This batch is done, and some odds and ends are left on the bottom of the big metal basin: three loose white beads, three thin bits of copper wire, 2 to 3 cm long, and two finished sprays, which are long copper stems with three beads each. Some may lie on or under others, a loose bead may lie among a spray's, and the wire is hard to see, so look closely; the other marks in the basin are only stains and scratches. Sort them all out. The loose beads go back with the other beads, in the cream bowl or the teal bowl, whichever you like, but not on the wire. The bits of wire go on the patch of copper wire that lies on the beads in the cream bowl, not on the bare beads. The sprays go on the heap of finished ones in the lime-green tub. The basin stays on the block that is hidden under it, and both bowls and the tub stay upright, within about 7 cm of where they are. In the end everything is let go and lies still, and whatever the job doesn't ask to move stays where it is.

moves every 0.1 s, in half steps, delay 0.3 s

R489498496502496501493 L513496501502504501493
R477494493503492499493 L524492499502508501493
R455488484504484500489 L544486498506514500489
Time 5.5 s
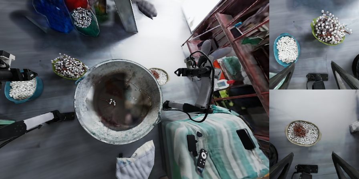C571 R628638332495591542599500512092 L359636306500591540600496509092

R440480476509478499493 L559480493508520501492
R432476466511476500490 L571472489513522501489
R429474461511474500492 L577468485513524501493
R427476461510474502489 L577470485513522499490
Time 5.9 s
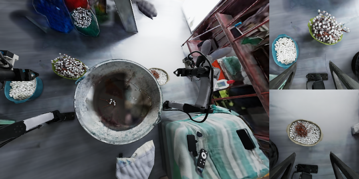C571 R624638332492591541598500518080 L363636306503591540600496503080

R429478461507476503493 L575470484512522498492
R429480461507478503490 L574468486512522498489
R429478463507478503492 L574466486512522496493
R429476461509478506489 L574458486514520497489
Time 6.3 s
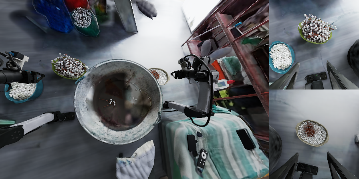C571 R612635327485588544594499535067 L377633305510589544599496487066

R431472462509478506492 L572454486517520496492
R433468463510480506489 L572452487515518495489
R433462463512480507493 L570454487515518495493
R435458463512480507490 L571454489513518494490
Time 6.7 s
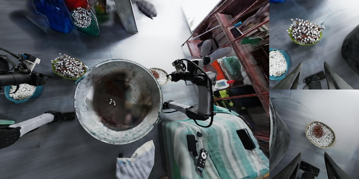C571 R599633321476588542586499550052 L390631303518588544596495471052

R435456463512480509493 L571460489510518496492
R435462463510478508490 L573462490510518496490
R432470465507478505493 L572462487510520496494
R432478465506478502500 L570462487510518496500
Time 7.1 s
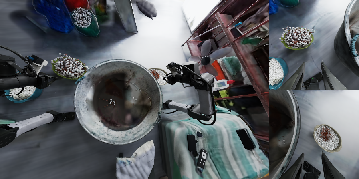C571 R587630315468586540577499564039 L403625300526585546590495457038

R430484466504480501500 L570464487510518496500
R432490465500480500500 L572466486510518497500
R432496465501482498500 L572468486510520497500
R435508463498482495500 L573472484508520497500
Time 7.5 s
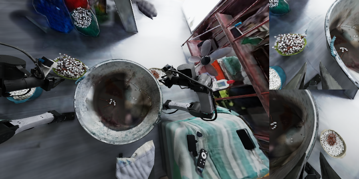C571 R575628308461585536566498576031 L416621298534583544583496445031

R439514465498482495500 L573476484507518498500
R442522466497484492500 L574484482506518500500
R445528465495484491500 L574490482506518502500
R447538464494484489500 L573500479503518503500
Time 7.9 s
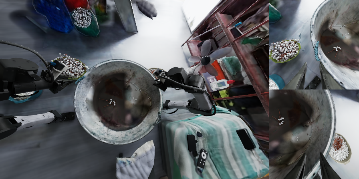C571 R564630302460587528554497584031 L430618295540582541574497433031

R449544465494486487500 L571506479502518505500
R452554464493486486500 L567518477499516508500
R456558465493486484500 L562524479499516508500
R468540477496492490500 L540514486500510504500
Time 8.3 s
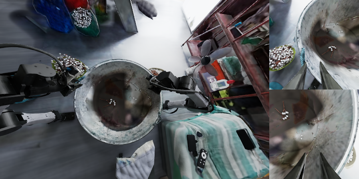C571 R556636296464591521544497590031 L443619291543583536565499424031

R472534478497492492500 L532512489500508504500
R474532479496494494500 L532512489500508504500
R473534476496492494500 L535516488500508506500
R475532482496494494500 L530512490500506504500
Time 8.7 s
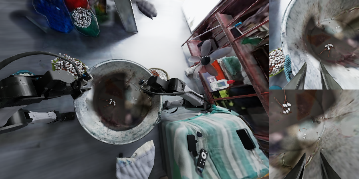C571 R550644291471594515537497593031 L452625288540587530558501419031

R479524483496496494500 L523504492501506503500
R481520484497496497500 L517500494
R482518484 L515500495502504501500
R484516485498496499500 L515502495
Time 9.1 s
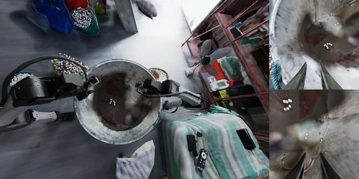C571 R547649288474596513533497594031 L456629286537589526555501416031

R486516486497496497500 L517506496502504501500
R484518487 L517506494501504503500
R484516487497496497500 L517510496
R487512489 L513506499
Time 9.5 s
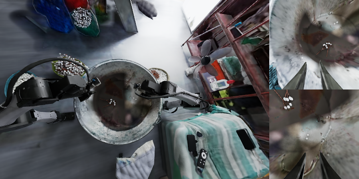C571 R545651287475596512531497595031 L458630285537590525553502415031

R490506492 L508500501
R490504492 L508498501
R492502493 L508498501
R492502493 L508498501
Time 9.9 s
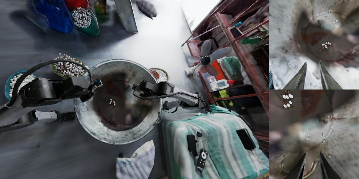C571 R544653286477597511530496595031 L459632284536590524552502415031

R491502494 L508498501
R493500495 L506498502
R496498499 L504498501
R498498499 L502496501
hold
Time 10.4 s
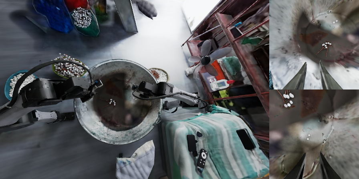C571 R543654286478597510529497596031 L460632284536590524552502414031

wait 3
R499508497499500497500
R498520495496498494500
R497540490494494489500
R499558487491492484500
R503574482489490479500
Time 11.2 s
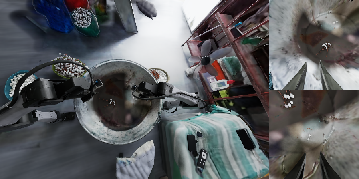C571 R543654285478597509529497596031 L460632284536590525552503415031

R504580480490488477500
R504580478490486477500
R505576481489486479500
R506554485493488484500
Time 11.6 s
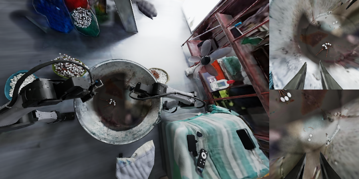C571 R542662284485599505528500596031 L460632284536590525552503414031

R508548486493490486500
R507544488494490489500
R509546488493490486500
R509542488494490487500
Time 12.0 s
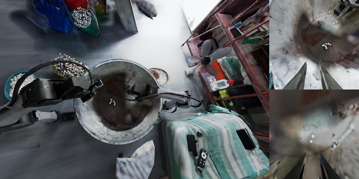C571 R541672281494600500524502597031 L460632284536590525552503414031

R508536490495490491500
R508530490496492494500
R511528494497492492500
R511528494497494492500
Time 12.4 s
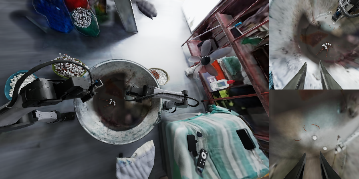C571 R541678280498600497522504598031 L460632284536590525552503414031

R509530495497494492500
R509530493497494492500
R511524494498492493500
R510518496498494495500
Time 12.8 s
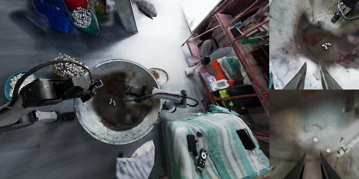C571 R541681280500600496521504598031 L460632284536590525552503414031

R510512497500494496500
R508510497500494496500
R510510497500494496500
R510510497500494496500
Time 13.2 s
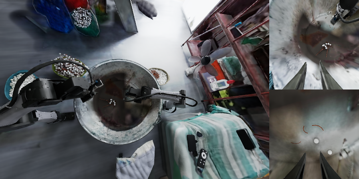C571 R541683279501600495520505598031 L460632284536590525552503414031

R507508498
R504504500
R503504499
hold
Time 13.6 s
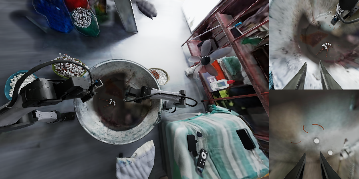C571 R542684279502600495519505598031 L460632284536590525552503414031

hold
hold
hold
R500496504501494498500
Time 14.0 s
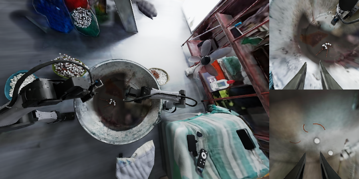C571 R542684279503600495518505598031 L460632284536590525552503414031

R498492510501488496500
R483482510504476495500
R463468511504468500500
R457462517507460505500
R465462518509456506500
R497476535507464503500
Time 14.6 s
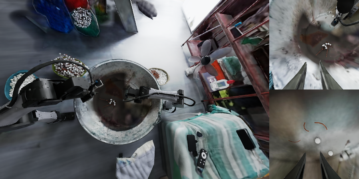C571 R542685279508600494511505599031 L460632284536590525552503414031

R522488547506472500500
R524492542504482500500
R534494544503490499500
R536492540503494503500
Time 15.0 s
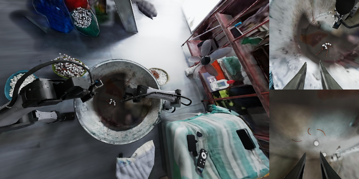C571 R539682281508600497491504600031 L460632284536590525552503414031

R539490537503496503500
R530480533504498506500
R521480528503498508500
R516484526503500508500
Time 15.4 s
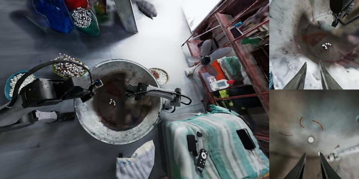C571 R544685286514599497485506599031 L460632284536590525552503414031

R516486524503500508500
R515486521505500509500
R513484520505502509500
R513484520505502509500
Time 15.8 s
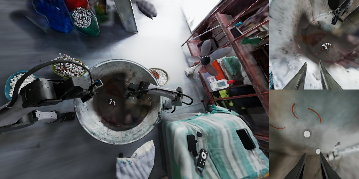C571 R548686289515599496483507598031 L460632284536590525552503414031

R511484521505502509500
R510480519503502508500
R504476517505502509500
R502474516505504509500
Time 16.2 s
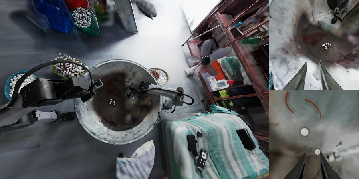C571 R550688290516599496482507598031 L460632284536590525552503414031

R503474514505504509500
R501476513505504509500
R502480512503504508500
R501490509
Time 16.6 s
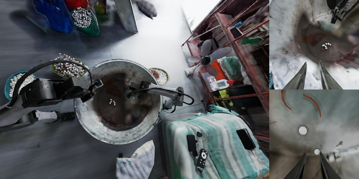C571 R550688290515599496482507598031 L460632284536590525552503414031

R500498504
hold
hold
hold
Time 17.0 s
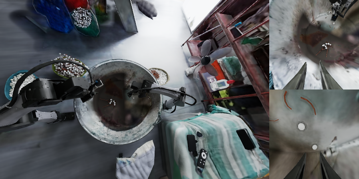C571 R551685292512599497483505598031 L460632284536590525552503414031

R501514503503498499500
R502526507
R503530503
R504528501
R504526500
R504524500
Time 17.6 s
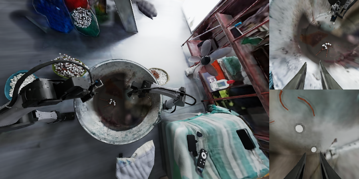C571 R550688292511599498483504598031 L460632284536590525552503414031

R503518499
R503514499
R503512499499500497478
R503510499499500497478
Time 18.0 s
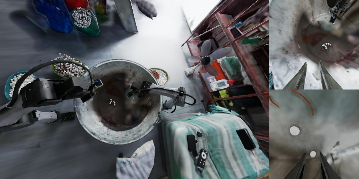C571 R551691293511599499483503598031 L460632284536590525552503414031

R502508501499500497491
R502508501
R502508501
R502508501
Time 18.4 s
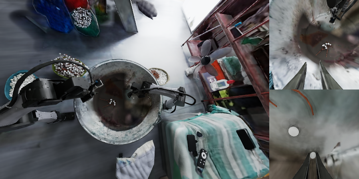C571 R551692293511599499483503598013 L460632284536590525552503414031

R502498501499500497504
R501488498
R500468500
R496448500
R485430505
R483420504502500505500
R483440504502500507500
R483464504502500507500
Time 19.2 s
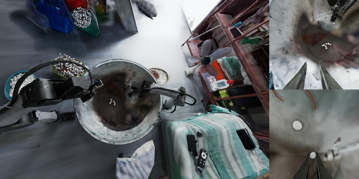C571 R552688292514599498483505598013 L460632284536590525552503414031

R490482503
R493486502
R491486501
R491486501
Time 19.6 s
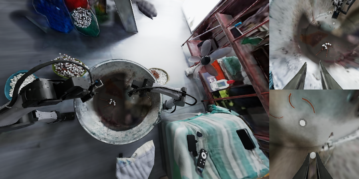C571 R551681293513599498483504598013 L460632284536590525552503414031

R493488502
R496494500
hold
hold
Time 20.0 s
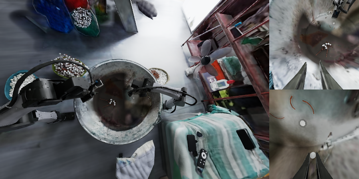C571 R551679293512599499483503598013 L460632284536590525552503414031

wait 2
R496478500501500503500 L509506499501508503493
R495456502504502506500 L516512498502514507493
R485434511510506519500 L527526496504524512500
R483422517515512527500 L537538493504532517500
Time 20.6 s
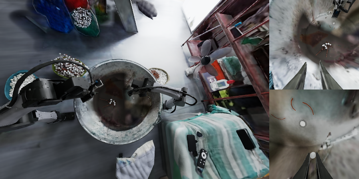C571 R550678293511599499483503598013 L460632284536590525552503414029

R485412522520516536500 L544550492503540519500
R488402525522522541500 L549556491501544520500
R495400530522526541500 L547562491497544518500
R496402533522528541500 L543564489493542519500
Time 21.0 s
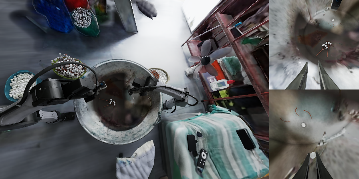C571 R548670294503600502484499599013 L464636284532592522543507410024

R500430526517522528500 L530546490495532513500
R507430526514524525500 L521542491494526510500
R512424530513524527500 L514542491492524510500
R518416531513526527500 L513550490491524512500
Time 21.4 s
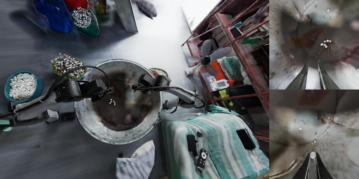C571 R547656297484598512495487599013 L471646283525596514524508403024

R528410533512528529500 L508562490490524515500
R536412534511530526500 L502566490489524517500
R543416538509530525500 L497570490489524517500
R530440527506522517500 L497556492490520513500
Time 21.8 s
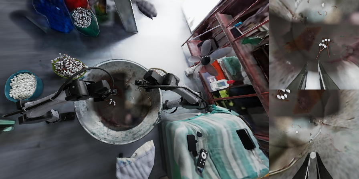C571 R548646301473594519506482598013 L474652282522597509513506401024

R536446529506524517500 L492560488490522515500
R542446534505526519500 L486566486489526517500
R543448532504526517500 L485566488489526517500
R550446532505526519500 L481574484489530517500
